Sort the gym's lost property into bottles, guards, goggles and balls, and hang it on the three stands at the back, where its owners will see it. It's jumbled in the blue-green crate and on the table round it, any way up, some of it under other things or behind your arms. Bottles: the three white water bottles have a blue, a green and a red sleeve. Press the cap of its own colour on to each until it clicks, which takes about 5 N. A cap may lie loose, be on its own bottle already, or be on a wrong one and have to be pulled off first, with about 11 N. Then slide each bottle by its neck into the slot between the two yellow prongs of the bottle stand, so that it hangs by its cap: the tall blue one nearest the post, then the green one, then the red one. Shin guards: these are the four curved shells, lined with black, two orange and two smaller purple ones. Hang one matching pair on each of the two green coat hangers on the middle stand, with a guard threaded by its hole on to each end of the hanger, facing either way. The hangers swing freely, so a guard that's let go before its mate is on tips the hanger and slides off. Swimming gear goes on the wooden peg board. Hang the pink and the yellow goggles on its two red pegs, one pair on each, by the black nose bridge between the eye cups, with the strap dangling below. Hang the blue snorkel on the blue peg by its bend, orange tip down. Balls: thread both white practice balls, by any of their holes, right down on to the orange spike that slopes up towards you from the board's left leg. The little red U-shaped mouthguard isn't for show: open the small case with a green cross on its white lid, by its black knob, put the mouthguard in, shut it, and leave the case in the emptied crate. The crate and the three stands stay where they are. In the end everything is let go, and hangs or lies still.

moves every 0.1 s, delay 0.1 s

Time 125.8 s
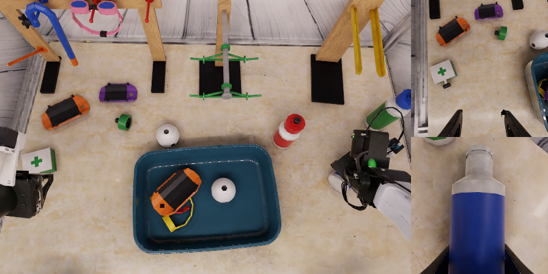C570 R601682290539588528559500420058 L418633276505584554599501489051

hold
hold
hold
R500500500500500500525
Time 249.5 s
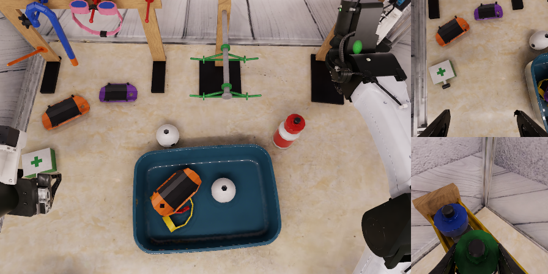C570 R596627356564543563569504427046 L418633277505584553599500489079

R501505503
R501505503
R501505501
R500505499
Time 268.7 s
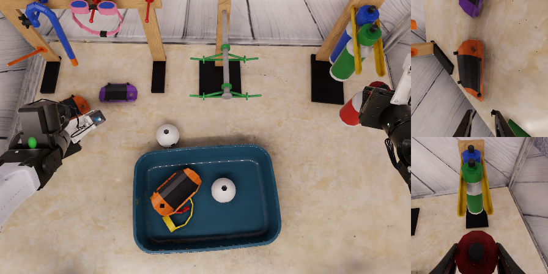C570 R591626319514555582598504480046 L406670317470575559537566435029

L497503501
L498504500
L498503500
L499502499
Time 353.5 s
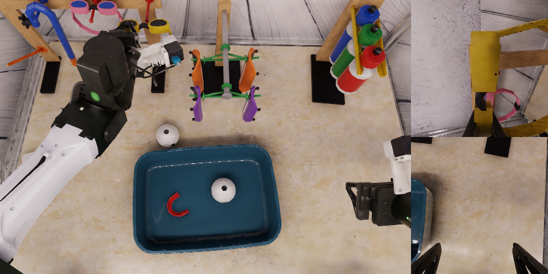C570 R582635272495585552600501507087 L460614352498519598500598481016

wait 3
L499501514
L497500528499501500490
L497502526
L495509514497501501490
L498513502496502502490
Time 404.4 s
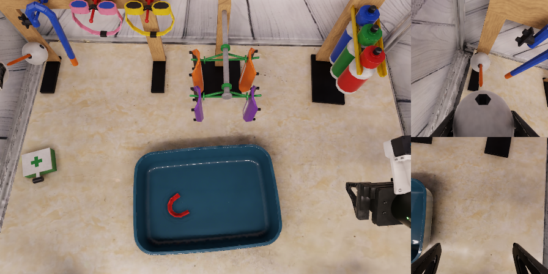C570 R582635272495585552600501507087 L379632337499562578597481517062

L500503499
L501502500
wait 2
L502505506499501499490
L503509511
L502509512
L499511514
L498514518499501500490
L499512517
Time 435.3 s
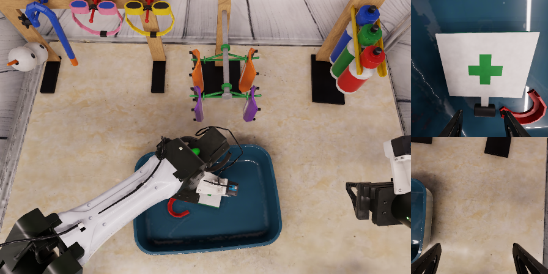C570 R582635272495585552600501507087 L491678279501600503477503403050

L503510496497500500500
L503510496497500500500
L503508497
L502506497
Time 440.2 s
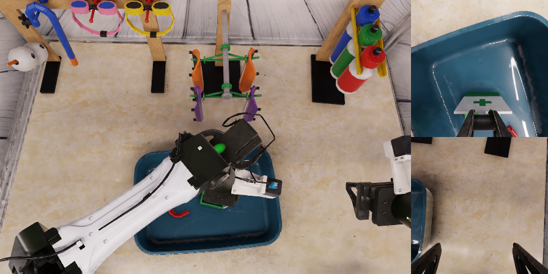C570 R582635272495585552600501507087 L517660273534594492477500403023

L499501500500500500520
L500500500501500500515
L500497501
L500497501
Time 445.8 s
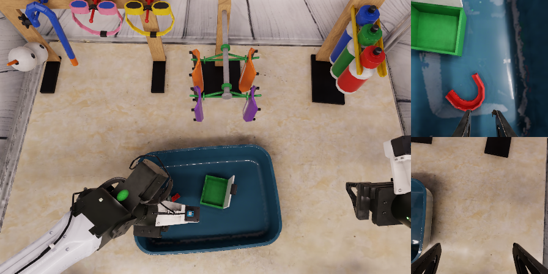C570 R582635272495585552600501507087 L480675260539592501493504400031

L502519497
L501517496
L501518495
L501518495
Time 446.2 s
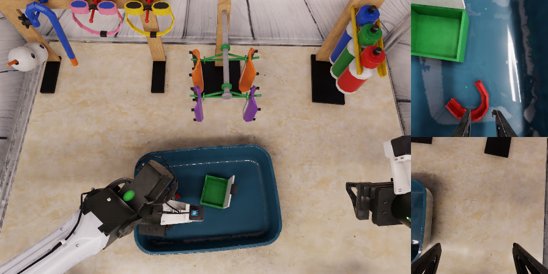C570 R582635272495585552600501507087 L482678261539592502493505400031

L501518495
L500517495
L500517495
L498514495
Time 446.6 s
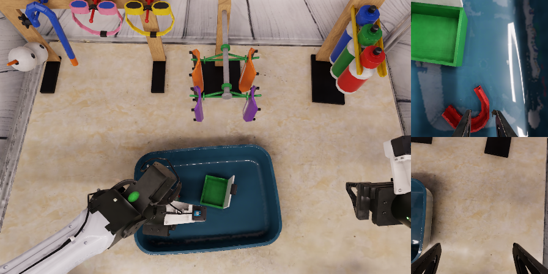C570 R582635272495585552600501507087 L483680261539592502493505400031

L497512494
L496510494
L496510494498500502500
L496509493498501502500
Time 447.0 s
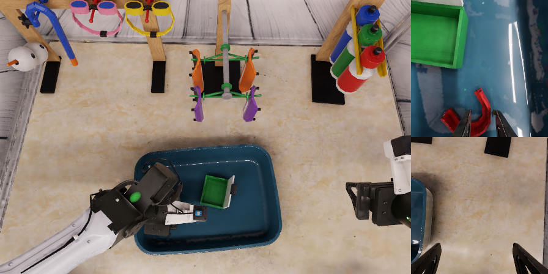C570 R582635272495585552600501507087 L483681262539592502493505400031

L496509493497501502500
L496508494497501502500
L497505496
L498503497
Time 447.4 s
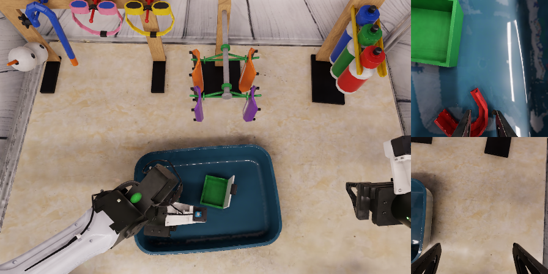C570 R582635272495585552600501507087 L483683260538592501493504400031

L499501498
hold
hold
hold
L500500499500500500469
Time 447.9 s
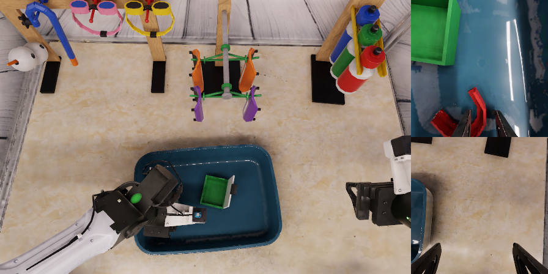C570 R582635272495585552600501507087 L482684260538593500493503400031

L500500499500500500469
L500500499500500500488
hold
hold
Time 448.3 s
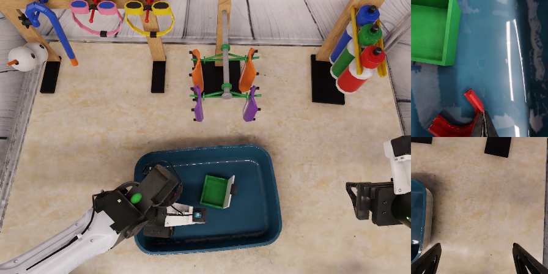C570 R582635272495585552600501507087 L482684260538593500493503400004

hold
L499490500
L499481500
L500468501
L502455503
L504460506503500498497
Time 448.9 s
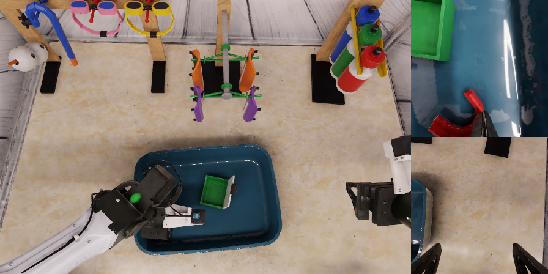C570 R582635272495585552600501507087 L481681259536593498493501400004

L502473504
L500487500
L500491501
L502490503
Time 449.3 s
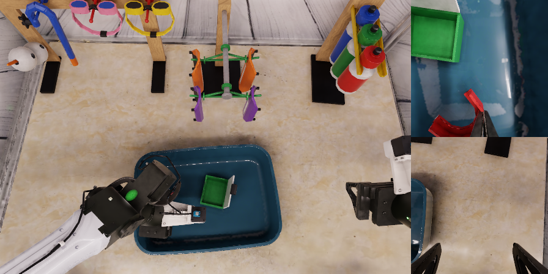C570 R582635272495585552600501507087 L481675259536593499493501400004

L504490505503500498497
L504491505503500498497
L503494504
L501497502
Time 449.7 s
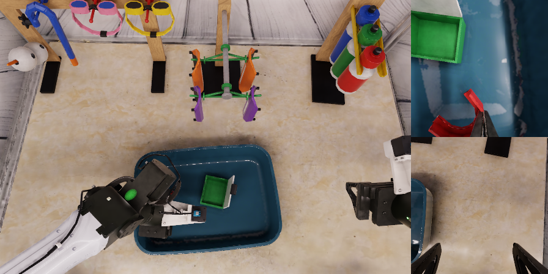C570 R582635272495585552600501507087 L482673260537593500493502400004

hold
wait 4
L504482503500504501497
L508463505500508502497
L515460510501515503497
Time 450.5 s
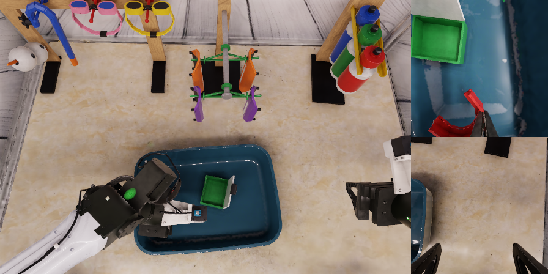C570 R582635272495585552600501507087 L483669261537593500492504400004

L515473509499521506497
L512498503495524511497
L510510501494526512497
L511511501494527511497
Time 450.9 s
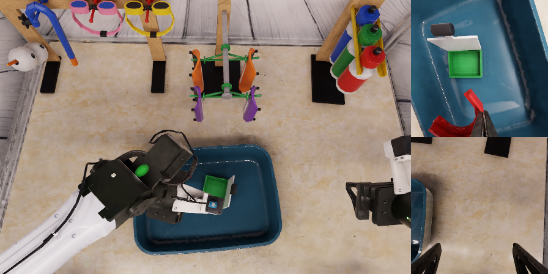C570 R582635272495585552600501507087 L491657267536593499474509404004

L512508502495528509497
L513509503495528507497
L512511501495529507497
L511515499494529507497
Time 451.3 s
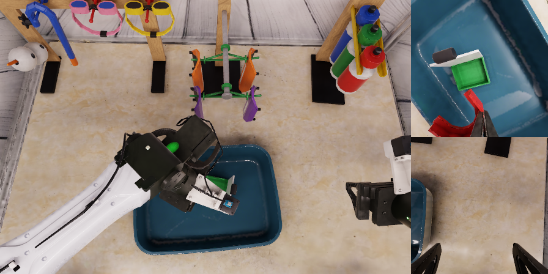C570 R582635272495585552600501507087 L498656272529595491449507414004

L511517497493529507497
L508525496492526506497
L505531494492523506497
L501530492492518505497
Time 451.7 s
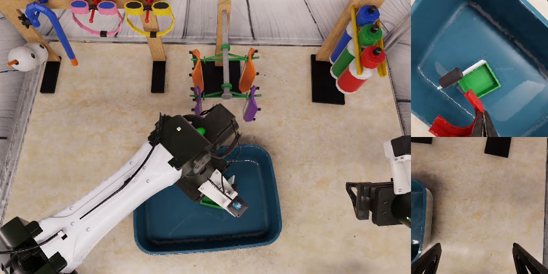C570 R582635272495585552600501507087 L503659274522596483428505431004

L499528492493512504497
L498525492494507503497
L497523493494504502497
L497525493494502503497
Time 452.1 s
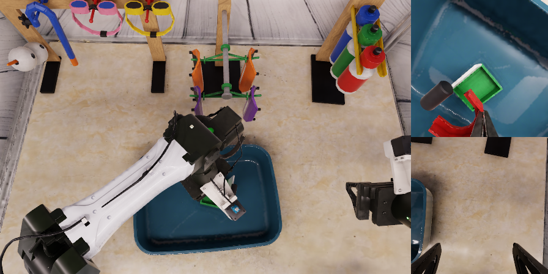C570 R582635272495585552600501507087 L504664274518596480420502440004

L497527493494501503497
L498527493494501503497
L498528493494501503497
L498527494494501503497
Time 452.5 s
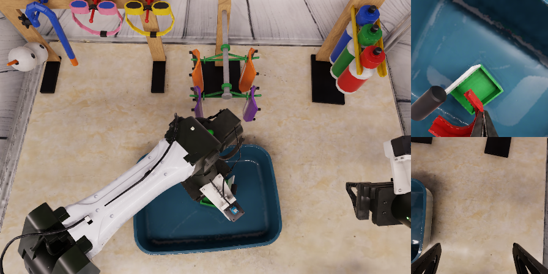C570 R582635272495585552600501507087 L504666274518596479420502441004

L498524493494500503497
L498521493494500503497
L497519493494500503497
L497518493494500503497
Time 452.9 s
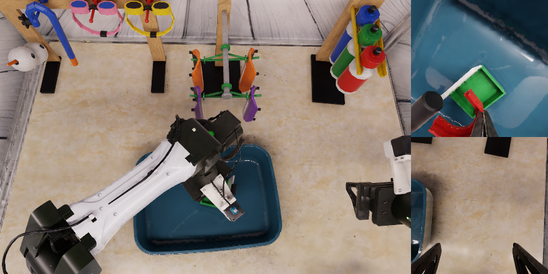C570 R582635272495585552600501507087 L504668274518596479419503441004

L496518492494500503497
L496518492494500503497
L497516493494500503497
L499510495496500501497
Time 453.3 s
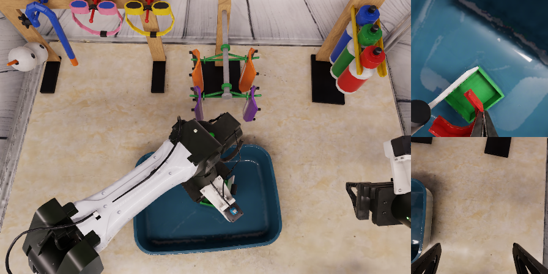C570 R582635272495585552600501507087 L503671273516596477419499441004

L500503497
L500498498
L500497500
L500497501
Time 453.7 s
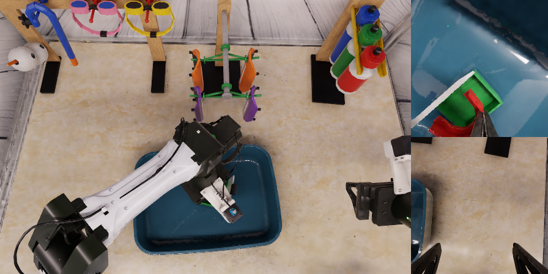C570 R582635272495585552600501507087 L503673272515595474419497441004

L500497501
L500497501
L500497501
L500497501
L500497501
L500497500
L500497500
L500503499499500501497
L500508498
L500511498498499502497
L499512498498499502497
L500510498
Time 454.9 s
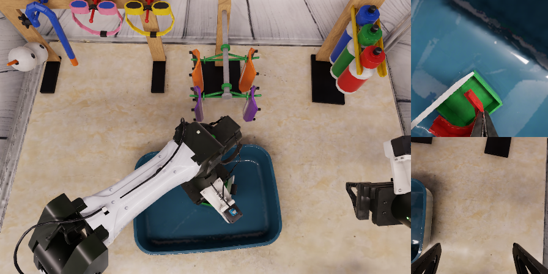C570 R582635272495585552600501507087 L503674272515595474419497441004

L500510498498499502497
L500510498498499502497
L500510498498500502497
L500509498
L499509498498500502497
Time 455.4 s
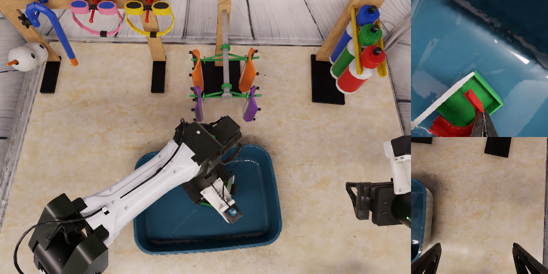C570 R582635272495585552600501507087 L503674272515595474419497441004

L500511498
L500511499
L500508499
L500508500
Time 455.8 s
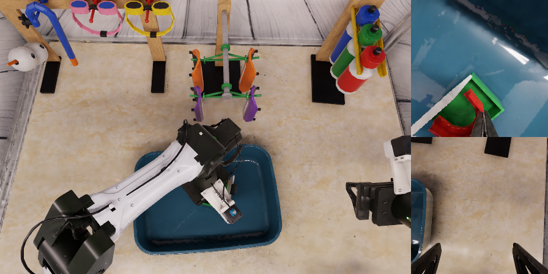C570 R582635272495585552600501507087 L503677271514595472419494441004

L501508500
L501508500
L501506500
L500503500
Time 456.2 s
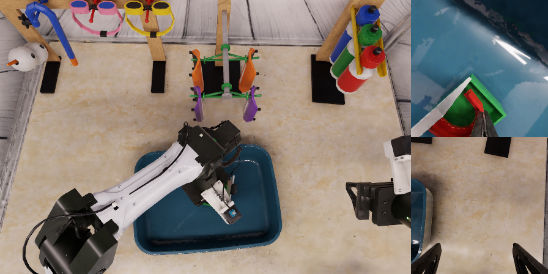C570 R582635272495585552600501507087 L503679271514595472419494442004

hold
hold
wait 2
L500500500499499500514
L500500500499499500508
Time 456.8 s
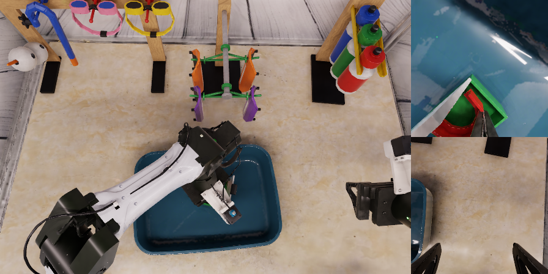C570 R582635272495585552600501507087 L503680271514595472419495441004

L500500500500499500505
hold
hold
hold
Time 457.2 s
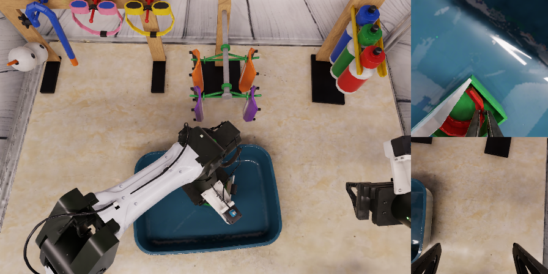C570 R582635272495585552600501507087 L503680271514595472420494441011

hold
L499497502500500500513
L497495504500500500513
L498495504500500500507
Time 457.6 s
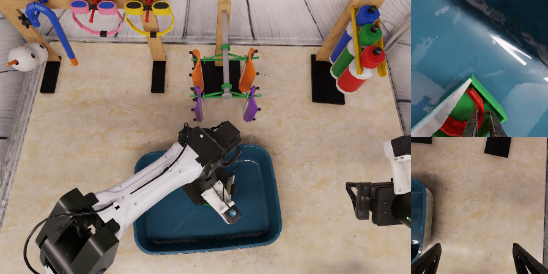C570 R582635272495585552600501507087 L503680271514595472420494441020

L499495502
L499495501
L499495502
L499495502
L499495502
L498488504
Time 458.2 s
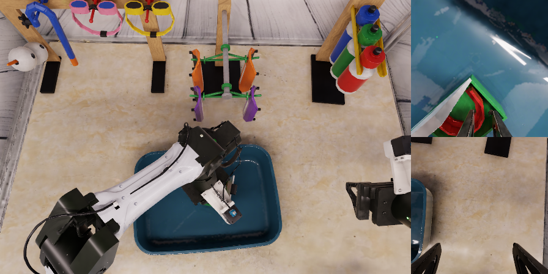C570 R582635272495585552600501507087 L503680271514595472420494441023

L497481506
L495473508
L493469509
L491460509499497500506
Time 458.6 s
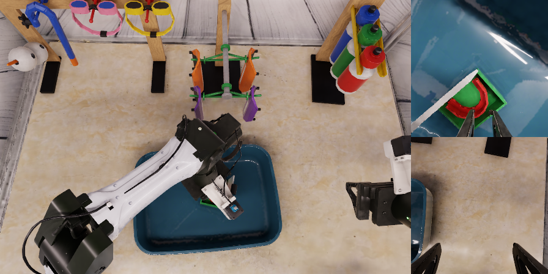C570 R582635272495585552600501507087 L504673274515595473420496440023

L490452509499493500506
L492455505498487498510
L495460501497482497507
L497466496496478495510
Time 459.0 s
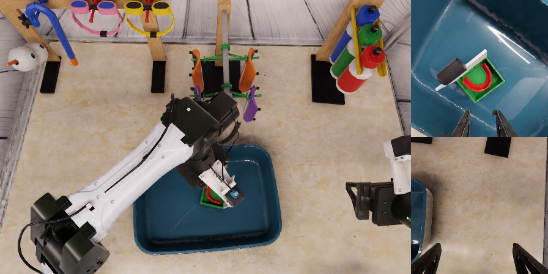C570 R582635272495585552600501507087 L503661278519595475424498435034

L501461497498476493507
L503456498500474490510
L504457499500474489507
L505461500499473489505
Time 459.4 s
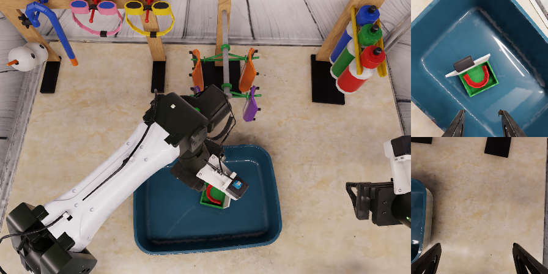C570 R582635272495585552600501507087 L502653277528593476440498420046

L506463502498474488500
L508466502498474488500
L509467501497474487500
L514480500499480489500
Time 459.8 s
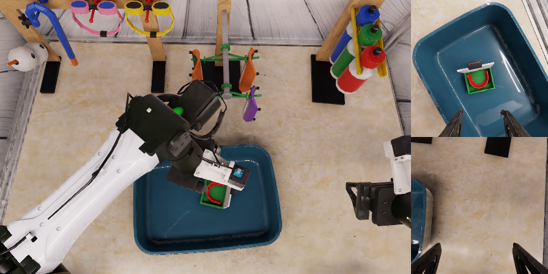C570 R582635272495585552600501507087 L503645276539590481461497408049

L516491501500487491500
L518500502502492493500
L517502502503495494500
L516500501504497494500
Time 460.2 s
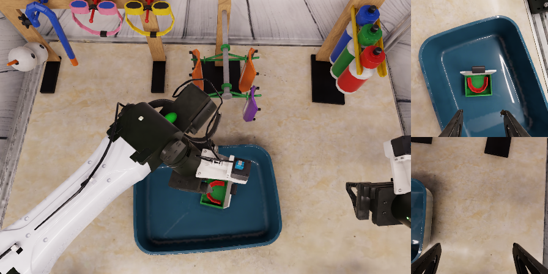C570 R582635272495585552600501507087 L504645275544588483474494403049

L515497502504497494500
L513496503504497494500
L512496502504498494500
L512497500504498494500
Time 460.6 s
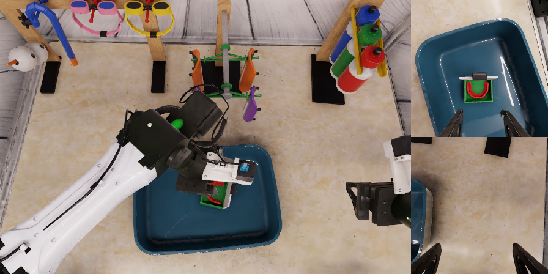C570 R582635272495585552600501507087 L507648275546588484477494403049

L511495500504499494500
L510492501505499494500
L508488503505499494500
L507488503505500495500
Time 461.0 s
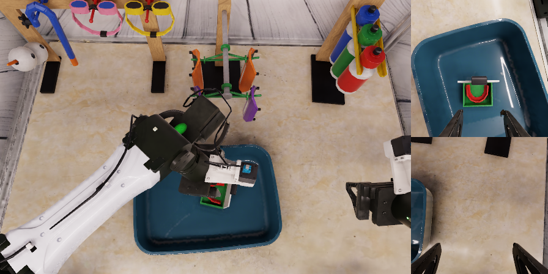C570 R582635272495585552600501507087 L508650275546587484478494403049

L506487502505500495500
L506487502505500495500
L505488501504500496500
L503490501503500497500
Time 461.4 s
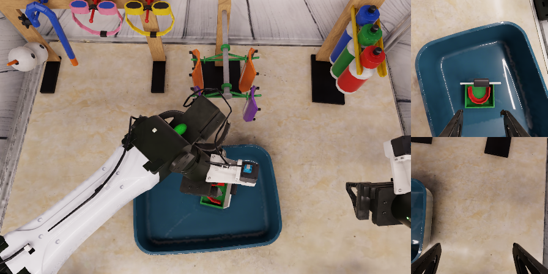C570 R582635272495585552600501507087 L509648275548586486478496403049

L502496500
hold
hold
L499502500
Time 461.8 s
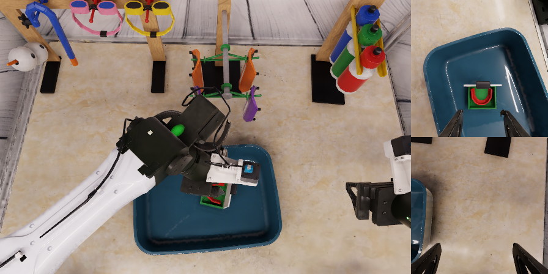C570 R582635272495585552600501507087 L510646275550586488478499403049

L499502500
L499502500
L499502500
L499502500
L499502500
L499502500
L499502500
L506512498
L512520496501500501500
L516525496
L515518500
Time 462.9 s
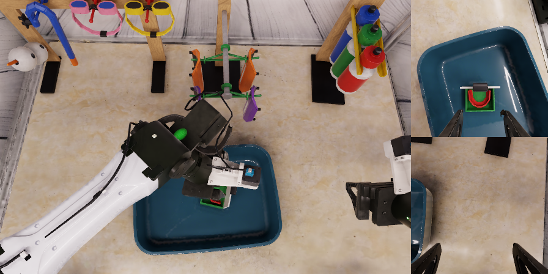C570 R582635272495585552600501507087 L511649273550586486477498403049

L513516505503498500500
L511517507503498500500
L510521506502498501500
L510520505502498502500
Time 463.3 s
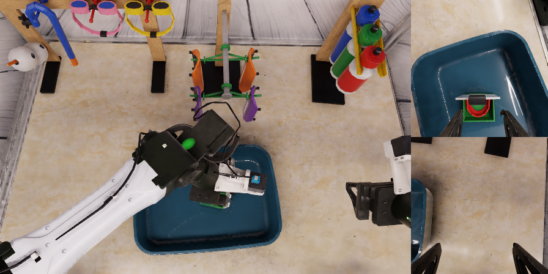C570 R582635272495585552600501507087 L514653272551585487476499403049

L509519506502498502500
L508518506502498502500
L507518506
L507518505
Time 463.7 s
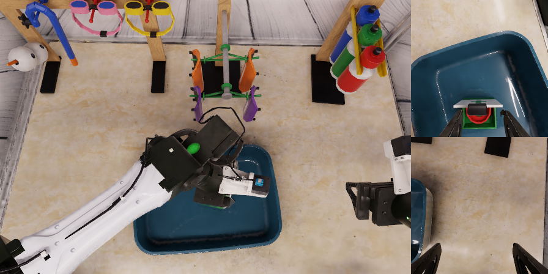C570 R582635272495585552600501507087 L516655271551585488477500403049

L506517505
L505515505
L503513505
L502511505
